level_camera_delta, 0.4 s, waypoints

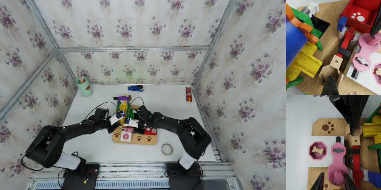R -65 799 359, -60 80 3, 7 1 100, 31. L -169 820 404, 65 70 31, 46 -3 -89, 0. Camera 887, 0 77 64, 100 0 0

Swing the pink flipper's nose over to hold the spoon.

R498512506501503498501 L491521497498500502500
